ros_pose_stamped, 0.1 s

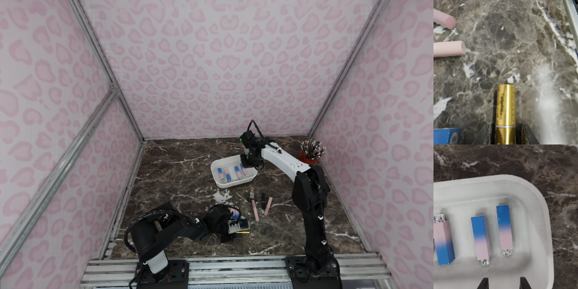R 446 -97 106, 27 6 -96, 13 -99 -3, 29. L 138 -27 16, 0 -76 -66, -100 1 -1, 29. Camera -90 77 893, 66 -1 -75, -2 -100 -1
right_pose: {position: {x: 0.4464, y: -0.0972, z: 0.1063}, orientation: {x: -0.989, y: -0.061, z: -0.137, w: 0.021}}
right_gripper: {position: 0.0286}
left_pose: {position: {x: 0.1381, y: -0.0271, z: 0.0157}, orientation: {x: 0.640, y: -0.646, z: 0.295, w: 0.292}}
left_gripper: {position: 0.0294}

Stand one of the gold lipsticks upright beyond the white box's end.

right_pose: {position: {x: 0.4466, y: -0.0972, z: 0.1034}, orientation: {x: -0.989, y: -0.061, z: -0.136, w: 0.019}}
right_gripper: {position: 0.0282}
left_gripper: {position: 0.0281}
